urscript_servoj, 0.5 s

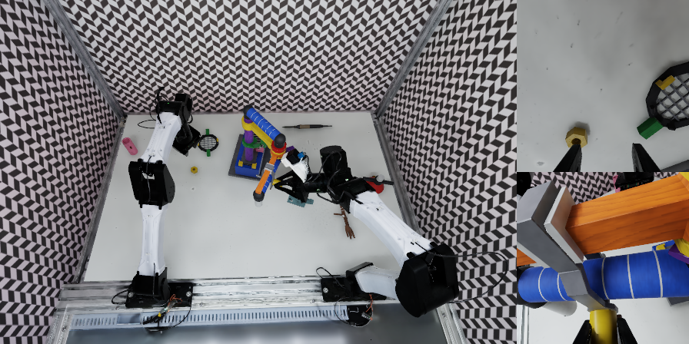R joints 20 74 52 -18 -47 -16, 281 -71 211, 23 86 -45, 89 -38 -26, 20. L joints -6 146 143 -82 0 -57, 504 248 73, 8 0 -100, 76 -64 6, 42. Camera -92 19 943, 49 -3 -87, -3 -100 2
servoj([0.3488, 1.2971, 0.9020, -0.3089, -0.8219, -0.2719]) # right
rq_move(202) # right
servoj([-0.1050, 2.5413, 2.4906, -1.4338, -0.0064, -0.9873]) # left
rq_move(141) # left

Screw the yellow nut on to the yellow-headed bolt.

rq_move(255) # right
servoj([-0.1255, 2.4130, 2.3010, -1.4607, 0.0079, -1.1363]) # left
rq_move(140) # left
